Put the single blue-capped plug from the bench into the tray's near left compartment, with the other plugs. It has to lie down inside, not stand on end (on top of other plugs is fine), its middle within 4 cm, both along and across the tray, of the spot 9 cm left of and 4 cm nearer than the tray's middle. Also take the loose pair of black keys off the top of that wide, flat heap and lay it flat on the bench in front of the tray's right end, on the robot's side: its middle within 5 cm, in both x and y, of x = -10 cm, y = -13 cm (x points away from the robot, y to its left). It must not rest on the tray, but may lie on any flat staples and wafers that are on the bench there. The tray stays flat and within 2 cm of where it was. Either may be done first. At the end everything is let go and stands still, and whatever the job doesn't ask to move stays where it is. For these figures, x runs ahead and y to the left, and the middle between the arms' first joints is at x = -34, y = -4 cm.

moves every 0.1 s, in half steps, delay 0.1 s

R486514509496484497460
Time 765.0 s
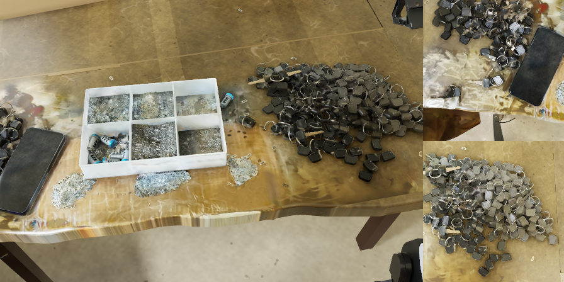C556 R569598364492586550599500515095 L392602332492589545598499519095

R474528517495470495460
R462542525493456495460
R451548531491448494470
R444546534495442495480
R442544533497440495494
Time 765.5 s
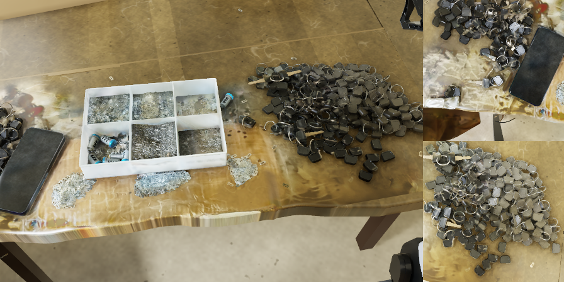C556 R565605368487589544594497533029 L392602332492589545598499519095

R443546531496440497500
R441546531496440497500
R441548531498438498500
R439548529498438500500
R439548529498438500500
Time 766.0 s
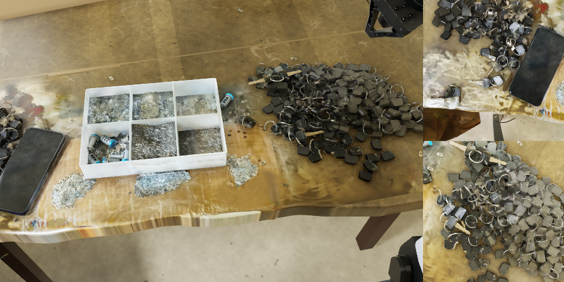C556 R556614374478591534578496563026 L392602332492589545598499519095

R437548528498438502500
R437548528497438504500
R437544528499438504500
R437538528501438506500
R435536528503438507500
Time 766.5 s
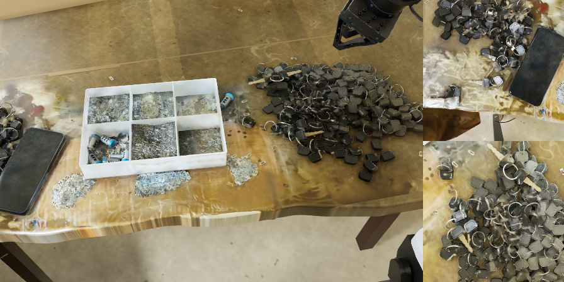C556 R547626381470593520551498586026 L392602332492589545598499519095

R435536528502438509500
R434540526502438509500
R434542526502438511500
R434544524500440510500
R435542522500440512500
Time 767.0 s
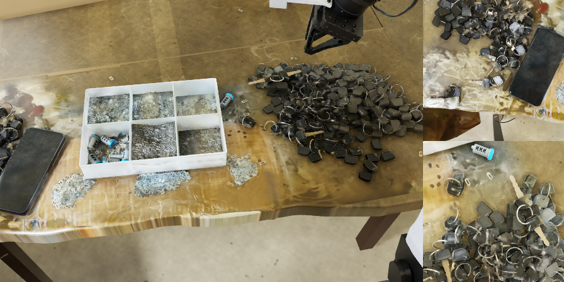C556 R536636389463593507514498599026 L392602332492589545598499519095

R435544518499440514500
R435546512497440514500
R435548508495440515500
R434550501493440515500
R438552496493440517500
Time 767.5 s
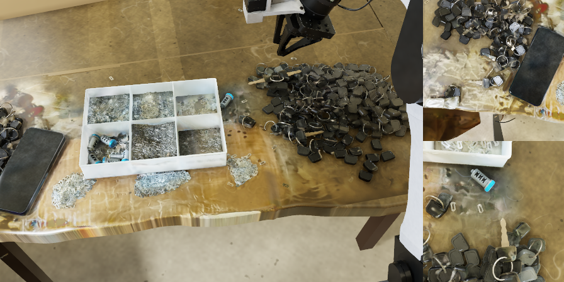C556 R527646397459591499483494598026 L392602332492589545598499519095

R454534483491456515500
R458532475489460514500
R461526472489462514500
R458528477489464514500
R465526471486472509500
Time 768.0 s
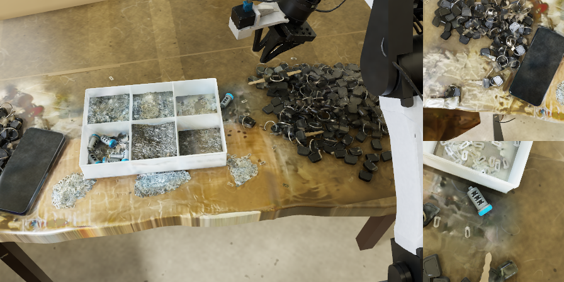C556 R519654400456589489458490590026 L392602332492589545598499519095

R472524466486476509500
R476518465486478509500
R476516467486480509500
R476518469486482509500
R476520467484482507500
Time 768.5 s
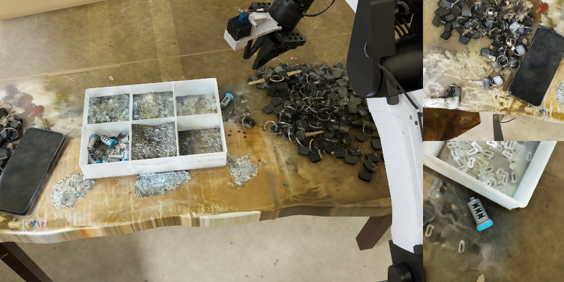C556 R516658400455588484447488584026 L392602332492589545598499519095

R478518465484484507500
R478516467484484507500
R482512466484488507500
R484508468484492507500
R486504467485494505500
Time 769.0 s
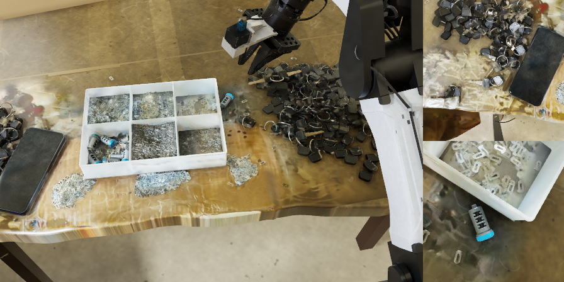C556 R514661399455587481440487579026 L392602332492589545598499519095

R488502467483496505500
R488504467483496505500
R488504467483498505500
R491504474485498503500
R494502480489498502500
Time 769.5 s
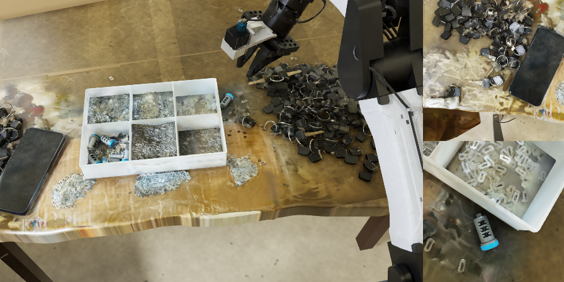C556 R513661397454586477439488579026 L392602332492589545598499519095

R498502487492500500500
R501500496
R500496502
R501496504
hold
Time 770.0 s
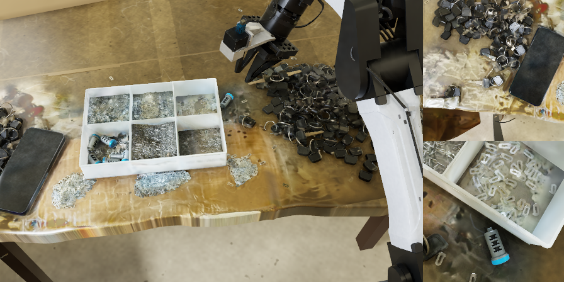C556 R512661395453584473439492579026 L392602332492589545598499519095

hold
hold
R493524496502498498500
R485546493504496499500
R485544493
R480536500510496502500
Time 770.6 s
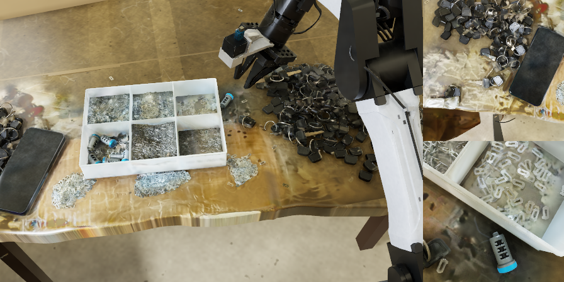C556 R512666393454584470438494578026 L392602332492589545598499519095

R478524510514496503500
R480526508514498503500
R484512509512498502500
R486510507510498502500
R488504510510500502500
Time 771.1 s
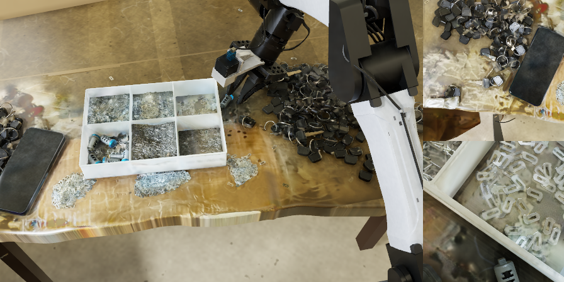C556 R508673391455584470436493576026 L392602332492589545598499519095

R489508506508500502500
R489512502506498499500
R494512499507498497500
R495514495505498495500
R497518493503498495500
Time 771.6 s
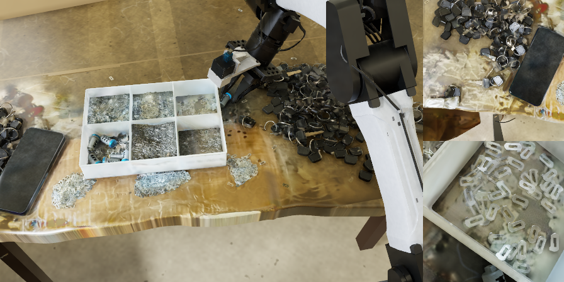C556 R506674392452583472435488575026 L392602332492589545598499519095

R499518494504498493500
R502512498504500493493
R505508505505500495493
R507508505505502495476
R507508505505502495480
